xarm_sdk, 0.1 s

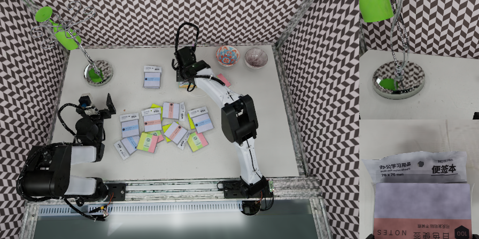R 520 -80 74, 53 -2 -85, -4 -100 0, 76. L 377 316 135, 99 10 -9, 10 -99 4, 95. Camera 3 -25 891, 34 0 -94, -2 -100 0
right.set_servo_cartesian([520.2, -79.8, 73.6, 179.8, -31.7, -2.0])
right.set_gripper_position(681)
left.set_servo_cartesian([376.6, 316.1, 134.8, 159.5, -84.2, 26.2])
left.set_gripper_position(850)

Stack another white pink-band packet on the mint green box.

right.set_servo_cartesian([520.1, -79.6, 73.6, 179.8, -31.7, -2.0])
right.set_gripper_position(612)
left.set_servo_cartesian([376.6, 316.1, 135.0, 159.3, -84.2, 26.5])
